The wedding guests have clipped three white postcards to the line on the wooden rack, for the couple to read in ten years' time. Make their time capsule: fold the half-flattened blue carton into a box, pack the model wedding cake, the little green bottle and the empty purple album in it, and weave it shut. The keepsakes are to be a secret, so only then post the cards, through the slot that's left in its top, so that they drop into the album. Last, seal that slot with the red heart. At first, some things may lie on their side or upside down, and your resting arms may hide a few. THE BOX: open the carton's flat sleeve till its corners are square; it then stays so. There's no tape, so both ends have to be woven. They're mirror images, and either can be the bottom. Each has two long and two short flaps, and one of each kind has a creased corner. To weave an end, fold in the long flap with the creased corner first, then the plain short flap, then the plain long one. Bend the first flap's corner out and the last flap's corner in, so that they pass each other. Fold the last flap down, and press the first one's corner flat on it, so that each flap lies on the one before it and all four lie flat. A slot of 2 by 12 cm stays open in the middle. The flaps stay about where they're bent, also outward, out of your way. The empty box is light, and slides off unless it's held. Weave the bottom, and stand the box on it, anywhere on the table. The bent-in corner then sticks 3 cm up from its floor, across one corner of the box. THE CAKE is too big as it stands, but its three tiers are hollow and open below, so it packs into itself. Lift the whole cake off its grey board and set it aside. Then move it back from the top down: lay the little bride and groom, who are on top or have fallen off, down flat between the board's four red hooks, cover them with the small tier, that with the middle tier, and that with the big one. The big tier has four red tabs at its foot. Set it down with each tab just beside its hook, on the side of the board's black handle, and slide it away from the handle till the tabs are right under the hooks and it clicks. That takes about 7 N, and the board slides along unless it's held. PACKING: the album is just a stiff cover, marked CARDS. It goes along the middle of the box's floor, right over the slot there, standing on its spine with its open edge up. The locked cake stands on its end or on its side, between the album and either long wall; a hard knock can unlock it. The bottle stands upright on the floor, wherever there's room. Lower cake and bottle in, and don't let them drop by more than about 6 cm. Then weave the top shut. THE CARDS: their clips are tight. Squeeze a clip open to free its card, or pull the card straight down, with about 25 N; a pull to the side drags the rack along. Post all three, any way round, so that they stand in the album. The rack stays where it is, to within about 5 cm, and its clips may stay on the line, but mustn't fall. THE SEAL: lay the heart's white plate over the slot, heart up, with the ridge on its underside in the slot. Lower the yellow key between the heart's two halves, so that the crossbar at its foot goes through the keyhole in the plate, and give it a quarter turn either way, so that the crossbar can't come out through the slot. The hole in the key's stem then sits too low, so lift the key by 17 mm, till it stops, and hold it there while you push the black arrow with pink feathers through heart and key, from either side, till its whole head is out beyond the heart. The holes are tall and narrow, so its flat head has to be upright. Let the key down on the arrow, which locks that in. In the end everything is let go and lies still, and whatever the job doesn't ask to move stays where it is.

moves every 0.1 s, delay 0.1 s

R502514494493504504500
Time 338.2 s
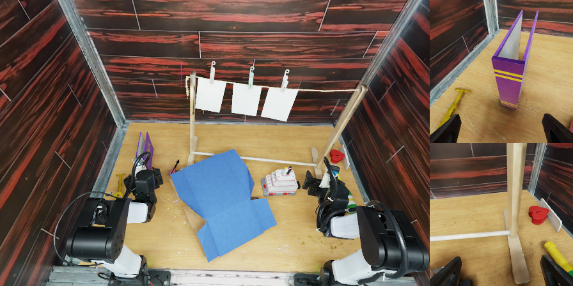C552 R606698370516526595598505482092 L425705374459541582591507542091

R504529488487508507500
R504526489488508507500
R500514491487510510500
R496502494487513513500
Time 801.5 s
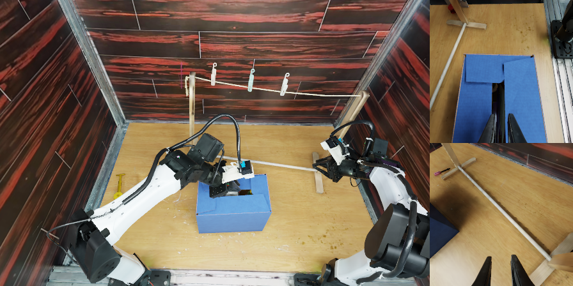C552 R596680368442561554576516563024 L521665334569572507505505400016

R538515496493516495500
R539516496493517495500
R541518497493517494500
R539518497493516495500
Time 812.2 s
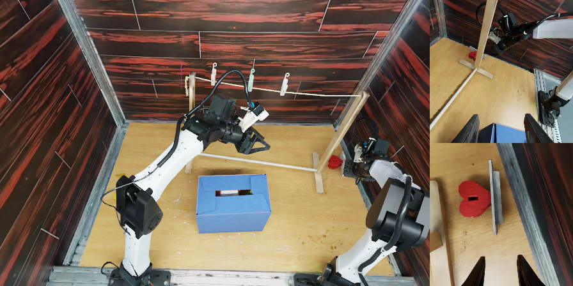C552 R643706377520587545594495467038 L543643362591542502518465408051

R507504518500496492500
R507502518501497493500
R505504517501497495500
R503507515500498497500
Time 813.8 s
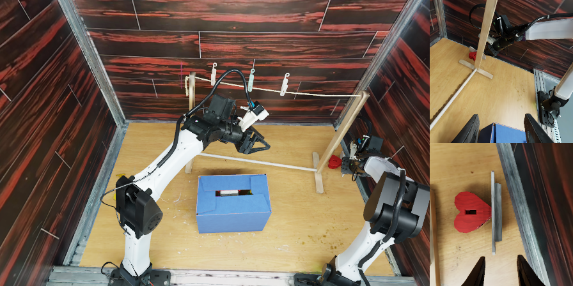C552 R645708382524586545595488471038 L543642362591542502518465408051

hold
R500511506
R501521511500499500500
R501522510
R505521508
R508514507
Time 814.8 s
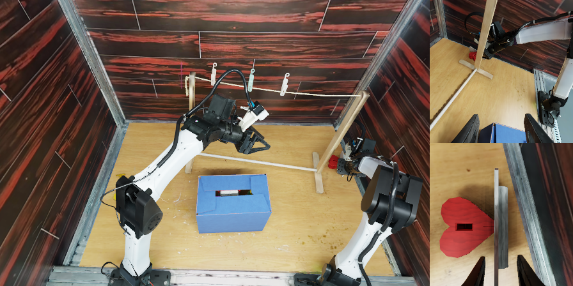C552 R646718388524586545596488473038 L543642362591542502518465408051

R506508503
R505507504
R503506502
R502504500
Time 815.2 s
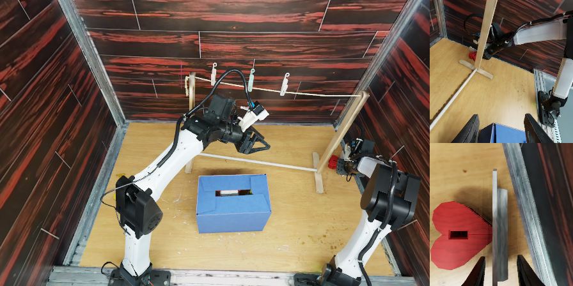C552 R647721389524586545595488473038 L543642362591542502518465408051

R502502499
R502502499
R499502499500500501500
R496502500500499500500
R497502500500499500462
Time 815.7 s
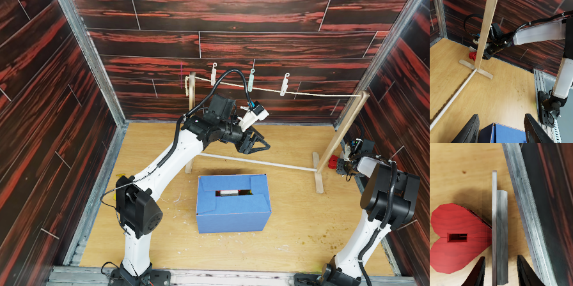C552 R647720389524586546595488473038 L543642362591542502518465408051

R497502500499499500462
R499503498499500501485
R499503497499500501486
R499503497499500501486
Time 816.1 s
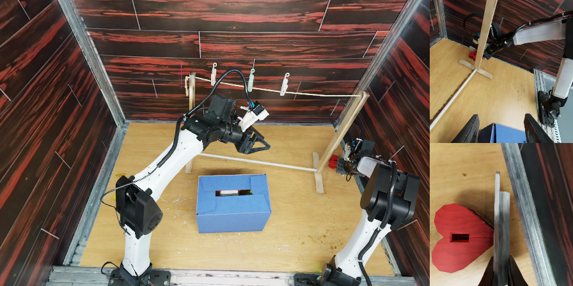C552 R648720390524585546595488473015 L543642362591542502518465408051

R498503497499500501486
R498503497
R498503497
R499503497
R499503497
R499503497
R499503497
R499503497
R499503497
R499503498
R499503498
R499503498
R499503497
R499503498
R498503498
R499502498
R499502498
R497498494497500501490 L499504499494498503500
R496494491495501502490 L497507499488495507500
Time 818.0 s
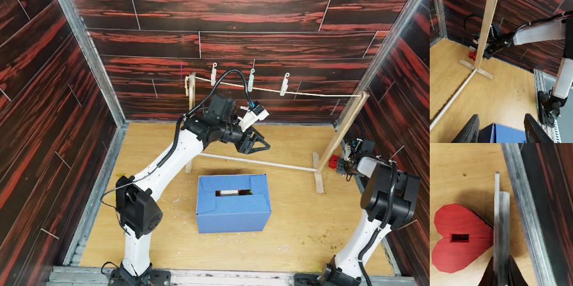C552 R648720390524585547595488473015 L543642362591542502518465408051

R496479493500506505490 L503501503491495505500
R497463496504510507490 L510502510494495503500
R498463498505509505490 L510513510494496503500
R500451501511513505490 L509523509493497504500
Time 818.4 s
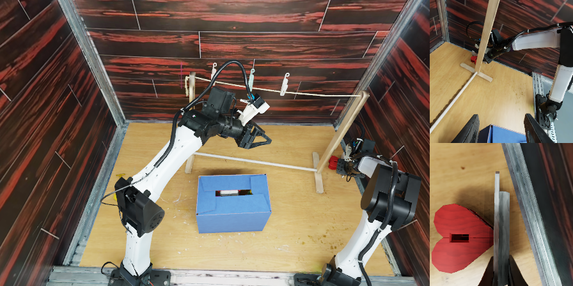C552 R646720386522588542594492467015 L543635363591541504520465408051

R502439505517518505490 L509526504493498505500
R500432497521520505490 L508523503494498504500
R496432489523520504490 L508521502494498504500
R491443480520516504490 L507520503494498504500
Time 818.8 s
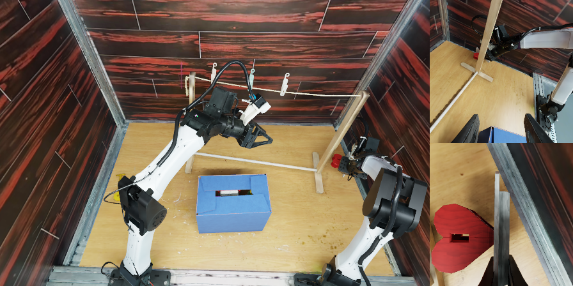C552 R644710381523586545588501452015 L544636363591542504520464409051

R488452479518512503490 L506520504494498504500
R488458480517509502490 L505520504495498504500
R485462481516507501490 L505519504495498504500
R482463483515505501490 L504516503496499503500
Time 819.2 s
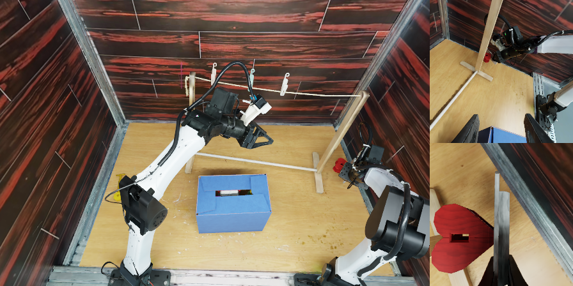C552 R638705368524585547582508443015 L544638364590543504522463410051

R478464484515504500490 L503512501497499502500
R483466493514503499490 L501506500
R479468494514503500490 L500502500
R476470494514504501490
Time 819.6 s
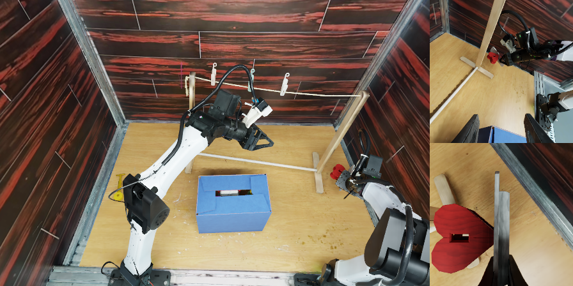C552 R630702360523583551580513442015 L545642364589545503523460411051

R469471490514505502490
R466467495516505502490
R465466500517507502490
R467467503517507502490
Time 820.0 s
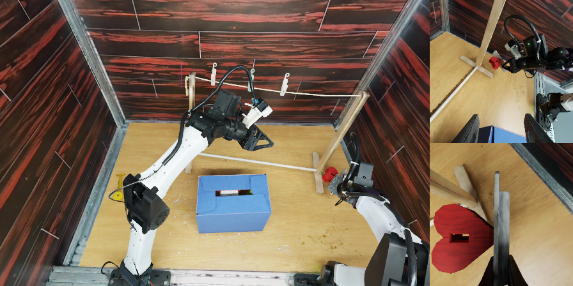C552 R617699356520580557580520443015 L545642364589545503524460411051

R468466508518508503490 L500497500
R470463513520508504490 L500497500
R469460518522509505490 L500497500
R480463518520508504490 L500497499
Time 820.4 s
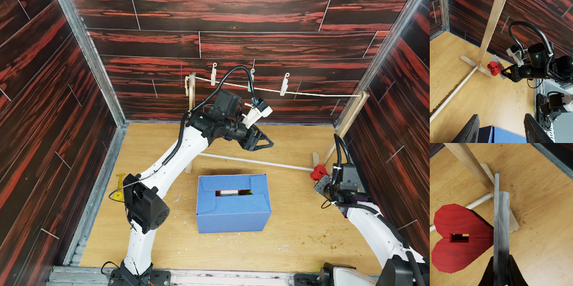C552 R603696356518576563578528444015 L545642364589545503523460411051

R481459522522509505490 L499498499
R480455525524509506490 L499498499
R473450528527508507490 L499498499
R480453526525506506490 L499497499
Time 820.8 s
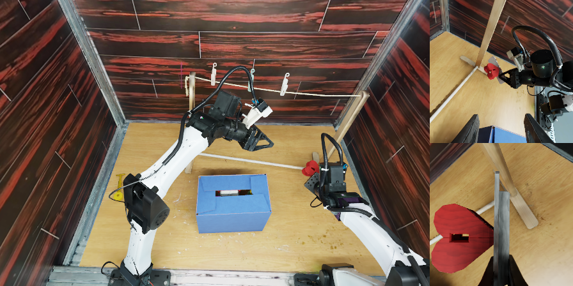C552 R594692359516570570575537446015 L545642364589545503523460411051

R482449526526509508490 L499497499
R480446525527511509490 L499497499
R479447523526510509490 L499497499
R475442521528512511490 L499497499
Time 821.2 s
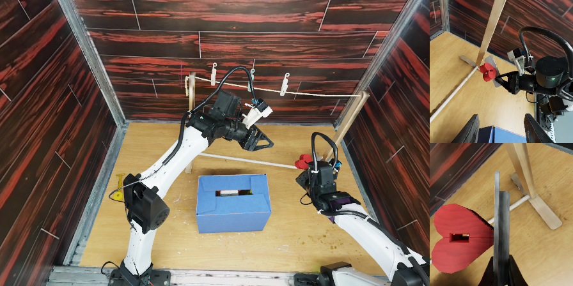C552 R586686363515560578572548449015 L545642364589545503523460411051

R477437519530515513490 L499497499
R483440517528513512490 L499497499
R482436513529515514490 L500497499
R481435509530516515490 L500497499
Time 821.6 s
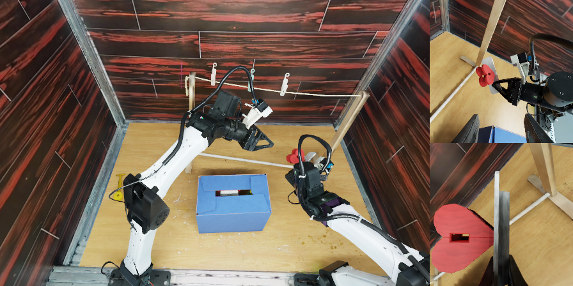C552 R578680365518549585565559452015 L545642364589545503523460411051

R482438507527515514490 L500497499
R479438504528514515490 L499497499
R479438500528516516490 L499498499
R480441498526515516490 L500498499
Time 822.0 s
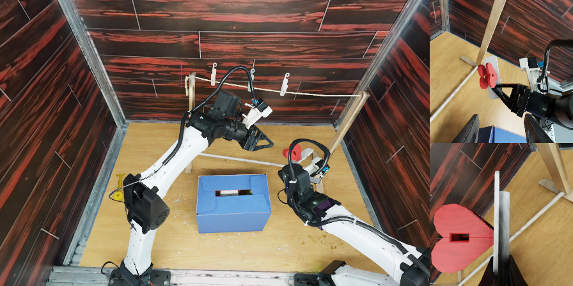C552 R569672364522536591557571458015 L545642364589545503523460411051

R478444497525513516490
R483448497523513516490
R484453496521511515490
R485456497518509514490
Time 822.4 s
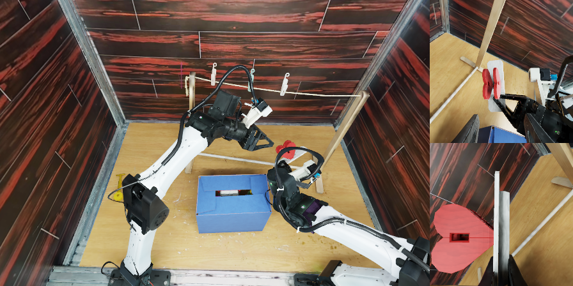C552 R560666362524525594550580466015 L545641364589545503523461411052

R493459499516509512490
R494463500513507511490
R494467500511504509490
R492470499510502509490
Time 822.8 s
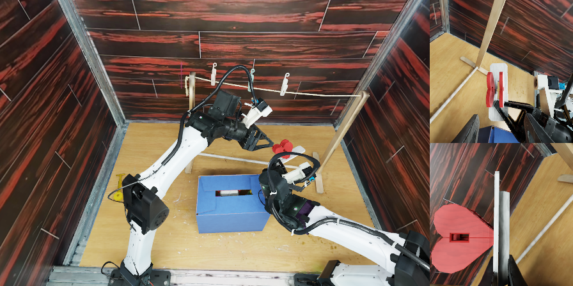C552 R557663361526520594546583469015 L545641364589545503523461411052

R491471500509502508490
R491472500508502508490
R491472500508502508490
R493472500508502508490
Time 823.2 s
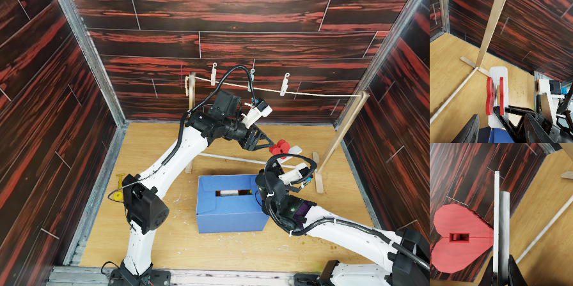C552 R554663360525519595546584471015 L545641364589545504523461411052

R495473500508502507490
R497474501507502507490
R498473501507502507490
R499473501507502507490
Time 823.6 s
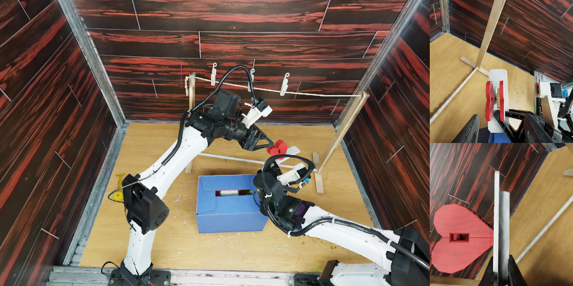C552 R553663360524519595546584471015 L545641364589545504523461411052

R499473501507502507490
R499473501507503507490
R499473501507502507490
R499476501507502507490
R501484500505502505490
R502489499503501503490
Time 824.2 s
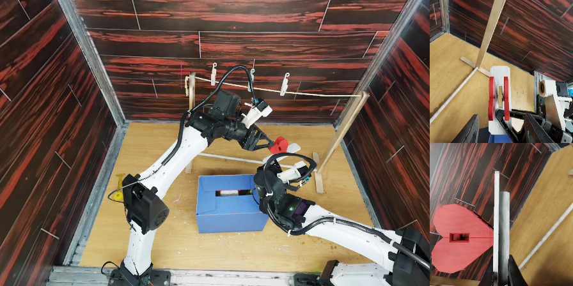C552 R552658361525516596542587475015 L545641364589545504523461411052

R502492499502501502490
R501494500
R500498500
hold
